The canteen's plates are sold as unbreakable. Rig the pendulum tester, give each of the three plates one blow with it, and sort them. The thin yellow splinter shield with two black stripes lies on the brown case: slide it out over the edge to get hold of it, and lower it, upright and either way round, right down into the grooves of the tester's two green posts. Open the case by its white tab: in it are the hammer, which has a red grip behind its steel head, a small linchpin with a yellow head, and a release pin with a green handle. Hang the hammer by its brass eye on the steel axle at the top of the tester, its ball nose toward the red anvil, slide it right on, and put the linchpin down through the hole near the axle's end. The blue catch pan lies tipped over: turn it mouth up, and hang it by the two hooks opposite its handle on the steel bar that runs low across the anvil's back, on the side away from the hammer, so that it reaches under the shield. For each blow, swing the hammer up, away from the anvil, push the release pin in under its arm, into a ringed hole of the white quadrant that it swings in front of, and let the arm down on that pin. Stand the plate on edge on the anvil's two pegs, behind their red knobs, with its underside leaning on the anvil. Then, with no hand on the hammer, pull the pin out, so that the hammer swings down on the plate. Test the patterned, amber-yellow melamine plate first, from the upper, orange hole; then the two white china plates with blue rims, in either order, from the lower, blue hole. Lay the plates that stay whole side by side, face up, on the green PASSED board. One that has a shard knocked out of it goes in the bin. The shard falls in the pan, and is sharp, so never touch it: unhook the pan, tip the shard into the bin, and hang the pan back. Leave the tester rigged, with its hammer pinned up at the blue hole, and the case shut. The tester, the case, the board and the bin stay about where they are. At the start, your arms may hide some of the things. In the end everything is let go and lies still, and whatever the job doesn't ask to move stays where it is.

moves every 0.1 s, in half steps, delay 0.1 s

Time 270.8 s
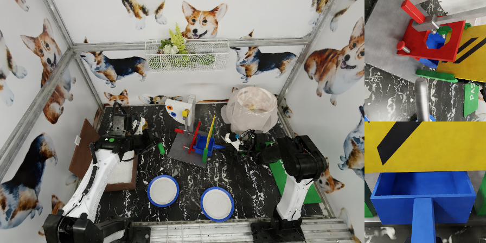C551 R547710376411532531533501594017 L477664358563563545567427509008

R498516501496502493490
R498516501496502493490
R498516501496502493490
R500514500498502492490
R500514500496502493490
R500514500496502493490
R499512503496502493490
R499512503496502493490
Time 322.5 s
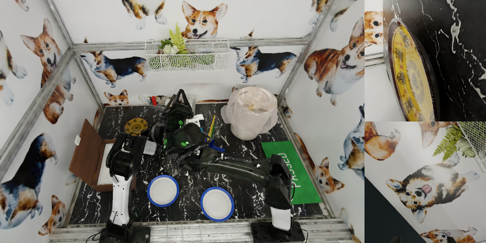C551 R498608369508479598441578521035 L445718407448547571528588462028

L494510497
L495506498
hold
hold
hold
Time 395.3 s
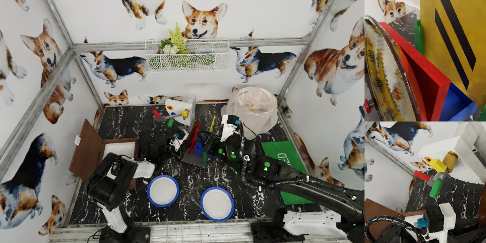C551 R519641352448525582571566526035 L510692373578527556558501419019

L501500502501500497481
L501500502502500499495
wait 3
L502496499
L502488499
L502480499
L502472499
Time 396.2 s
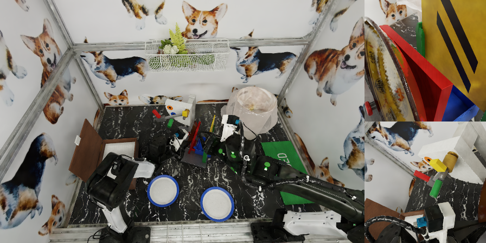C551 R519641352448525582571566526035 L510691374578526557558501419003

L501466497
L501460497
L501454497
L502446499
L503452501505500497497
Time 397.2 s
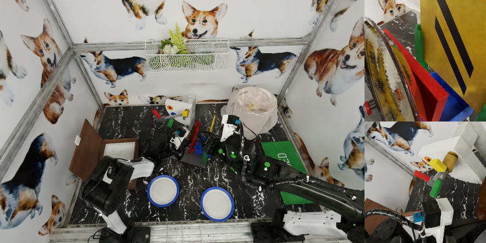C551 R519641352448525582571566526035 L510689373578530555559499419003

L501464502509500495497
L501464502509500495497
L501464502509500495497
L501464502509500495497
L501466502507500496497
L501474502505500497497
L501486502
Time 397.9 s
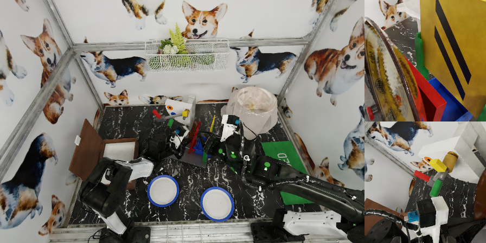C551 R519641352448525582571566526035 L510685373578527556559500419003

hold
hold
hold
hold
hold
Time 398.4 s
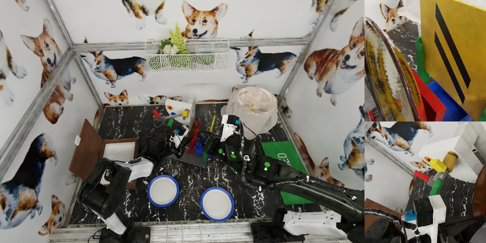C551 R519641352448525582571566526035 L510685373578527556559500419003

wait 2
R501500497502496495500 L493496483
R503502494505492488500 L487496466
R507504487509484478500 L479498446498500501497
R510502481513478468500 L474510432495500503497
R513502477516474462500 L471520427490500503497
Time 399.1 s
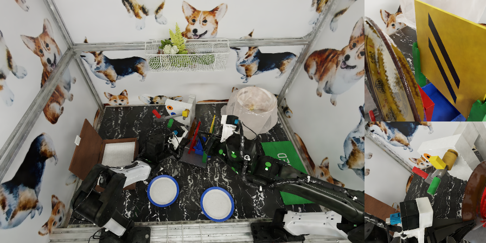C551 R520642351446527580575559531035 L508680367578525557558502419003

R511506474519472459500 L469524428490500503497
R510510472521470458500 L468528426491500505497
R509512473520468456500 L469530424493498504497
R510514472520468456500 L470532421493500504497
R510512472520468456500 L470534421493500504497
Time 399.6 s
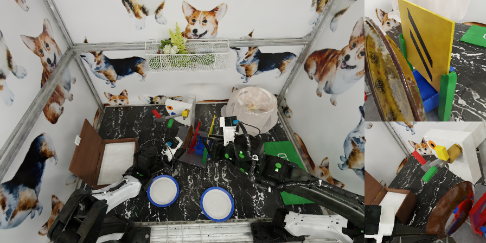C551 R523643346440532573579535550035 L503679352579524556558501418003

R509510470521466458500 L472534429495502507497
R510506472522466459500 L476536436494504510497
R510504472522466459500 L479536441495510516497
R510502472522464459500 L480538445496518522497
R512498471523464461500 L484540439502524530497
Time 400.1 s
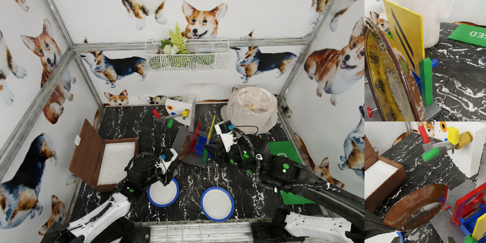C551 R525647342437541565574507567035 L499677340580523555555505417003

R512492471524464463500 L489542431509530534497
R512486471524464465500 L496538437518532534497
R512486471524464465500 L504534442524532533497
R513488473524464465500 L512532453528530533497
R513492473524462465500 L517528459534528532497
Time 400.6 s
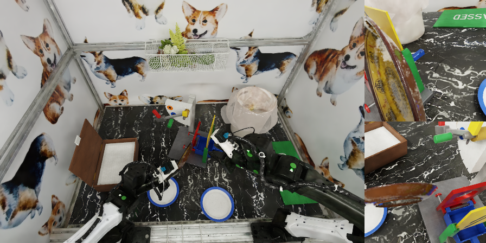C551 R528649338435550557557482580035 L498678330584529546539525412003

R513492473524462465500 L518522470538526530497
R515492472524462465500 L517518480542522528497
R514492470524462467500 L517516489543520527497
R515492472524462467500 L519514493545522526497
R517492473524460467500 L521514493545522526497
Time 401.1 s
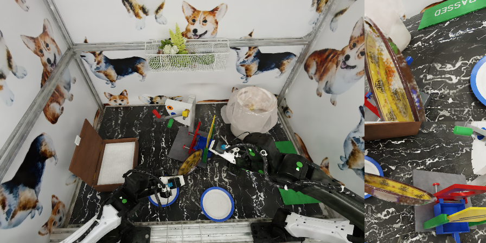C551 R531651333436558550531460586035 L502679325586531540520552417003

R517492473521460467500 L522510495545524526497
R517494473521460467500 L523504497542522524497
R517498471521460467500 L522498502540518520497
R515502472521460467500 L520500503537516519497
R515504472520460465500 L517504502534514518497
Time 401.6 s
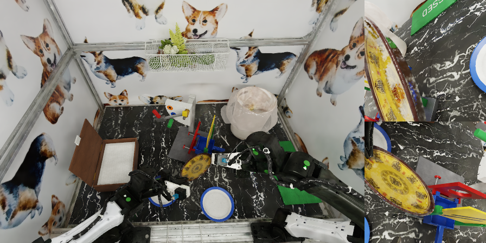C551 R535652330439566544502445584035 L506681323587536535500570429003

R515502472518458466500 L518502504532512517497
R516502474518458466500 L520502503532510517497
R517506473518458466500 L521504505532508517497
R517506473516458467500 L519506506532506517497
R517506471516458467500 L517504507529504517497
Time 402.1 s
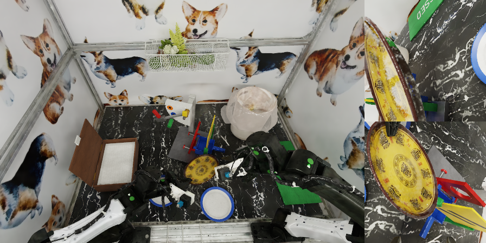C551 R539654326444574539471439573035 L509682322586539535487581443003

R517504471516456467500 L516500510527504513497
R517506471516456467500 L510498511520502508497
R518506475516460469500 L506500511512500505497
R514504479512468476500 L505502509508500503497
R515502481510470477500 L505500506
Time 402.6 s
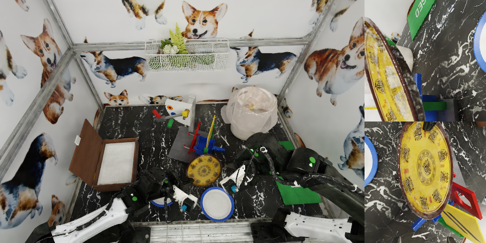C551 R542656322450580533444441558035 L510682322584540537481586452003

R514500484510472477500 L505502506
R514498484511472478500 L505502506
R512500485510474479500 L505502504
R513500486509478482500 L505502504
R510498488504484487500 L505502504
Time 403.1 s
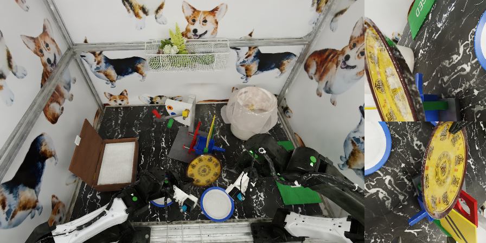C551 R544657320455584531429445544035 L511682322584539537481586453003

R507496492503490492500 L505502504
R503494494502494495500 L505502504
R502494495 L505502504
R500492496
R500492496
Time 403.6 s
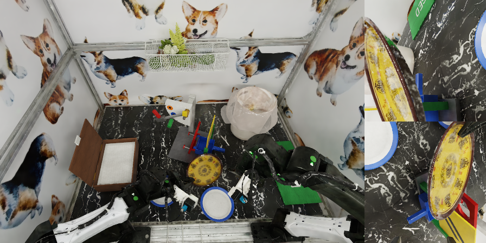C551 R544657320456585530426447541035 L511682323584539537480586453003

R500492496
R500492496
R500494496
R500494496
R500494496
R500494496
R499494494
R500494496
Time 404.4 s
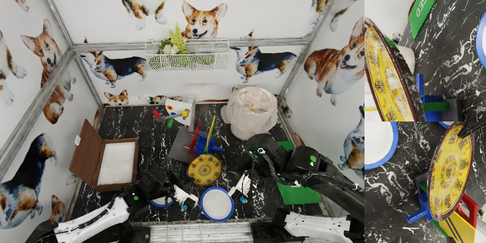C551 R544657320456585530425447540035 L511682323584539537481586454003

R501496497
hold
hold
R491512505
R481528512
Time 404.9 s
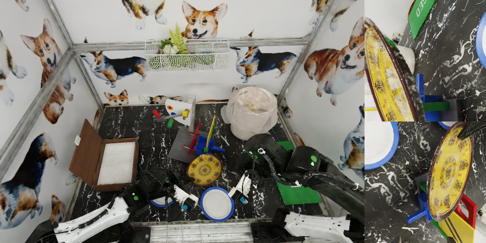C551 R544656320457585530425448540035 L511682323584539537481586454003

R469546518499502503500
R462558522
R467544519
R467534519501502506500
R471528517501504506500
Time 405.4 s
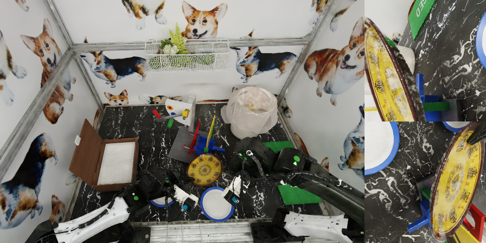C551 R540664322457586529424449540035 L511682323584539537481586454003

R475528513500504504500
R479528511
R482526509
R485526510
R486524507
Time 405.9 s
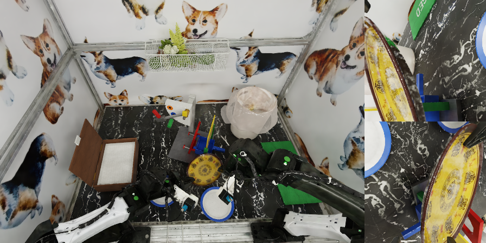C551 R537668324457585530425448540035 L511682323584539537481586454003

R488522506
R488522506
R489522506
R489524506
R493518504
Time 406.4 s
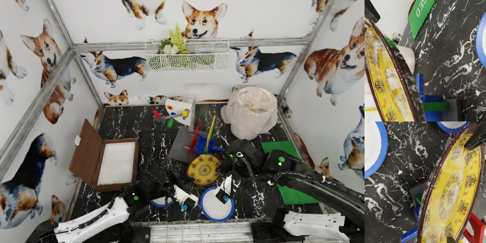C551 R535671326456585530425447540035 L511682323584539537481586454003

R495516503
R496512502
R497512499
R497514499
R497514499
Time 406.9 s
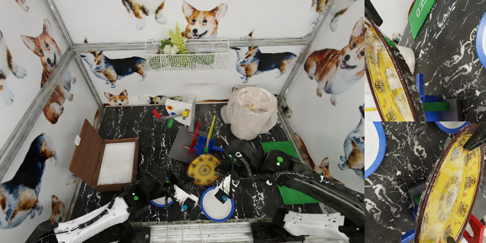C551 R535671326456584530425447540035 L511682323584539537481586454003

R497514499
R499514498
R499514498
R500510500
R498506501
R498506501
R498506501
R498506501
R498506501
R500506500
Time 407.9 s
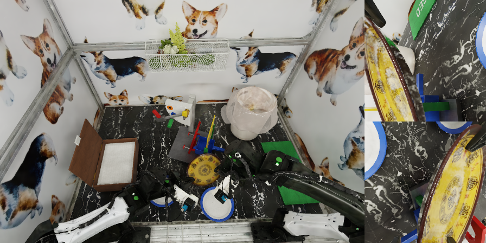C551 R535672326456585530426447541035 L511682323584539537481586454003

R500506500
hold
hold
hold
R500502500500500500465
R500502500500500500465
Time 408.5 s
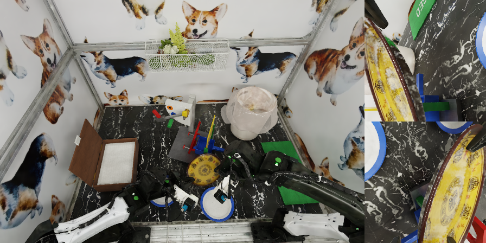C551 R534672326456585530426447541015 L511682323584539537481586454003

R500502500500500500485
R497498499
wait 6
L499500498500500500537
L499500498498500501537
L499500498498500501525
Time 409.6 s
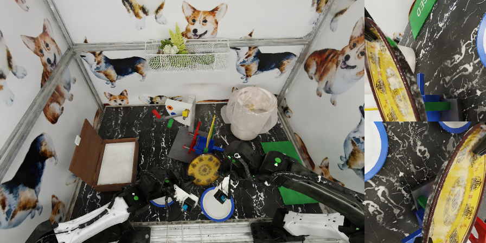C551 R535673326457585530426448542004 L511681323584538538481587454039

R498496501 L497506499
R498496501 L496510497
L496512497
L495512496
L496512497
L496512497
L496512497
L496512497
L496512497
L495512498
L495512498
L480506492
L467500484
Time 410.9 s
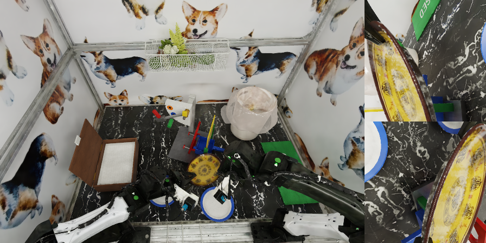C551 R535673326457585530426448542004 L512680323585538538482587454039

R512498498503508501497 L454494477
R527496495505516502497 L449500475497500506500
R552498491511530503497 L460524480489494513500
R572502492515540503497 L474542484484488517500
R586508500516550505497 L482552487482480521500
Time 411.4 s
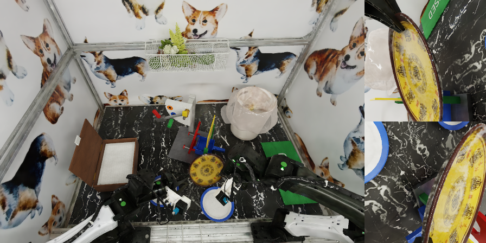C551 R539672323456582536432443546004 L505675319585535539484588456039

R594514512515556503497 L480556492480472522500
R596522524514560502497 L473550500482464521500
R597528531512562498497 L468548508482456521500
R596532538512562496497 L466544509484454522500
R599534543511564494497 L463540508486452521500
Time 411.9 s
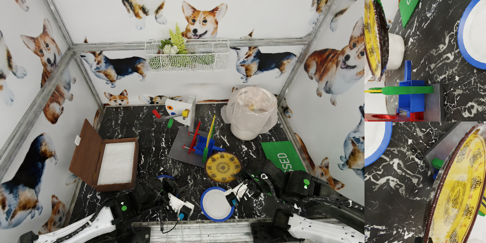C551 R554675325465576554451436559004 L504683315576548544480581445039

R601536547510564493497 L460540510488450520494
R598538546509564491497 L456546511487448523494
R596538545509562491497 L454550511490446523495
R593536544509560491497 L453548509492444524500
R568522535511544494497 L458534510496454518500
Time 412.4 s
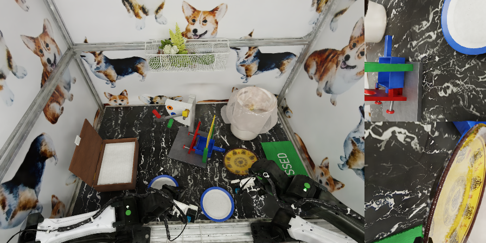C551 R571683332491576564474436573004 L501689312559560554483574435033

R565520534511542494497 L455534510499452516500
R568524535511546494497 L451536505502448517500
R558520529510538493497 L460528505503458514500
R565524529509542491497 L454532506507452517494
R571528533510546493497 L446536505509446518494
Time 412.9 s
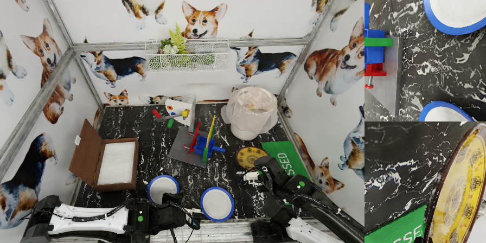C551 R581689336507575565490435576004 L498697310540568562489571430030

R584536540510554493497 L444536497512446519500
R589540542512558492497 L440536497515444517500
R581532543514554493497 L437530504516448514500
R575526544520552494497 L442520505519452510500
R565516543520544494497 L447514507521458510500
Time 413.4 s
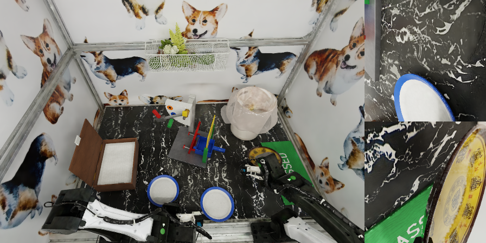C551 R595698342530575560514435575004 L493705306515570570499571429027

R557510540520538494497 L449512506522462511500
R551506537520532494497 L448510504522466511500
R549504533520530494497 L450508503523468513500
R547504530518530495497 L451508505523470513500
R547504530517528493497 L451506505523470515500
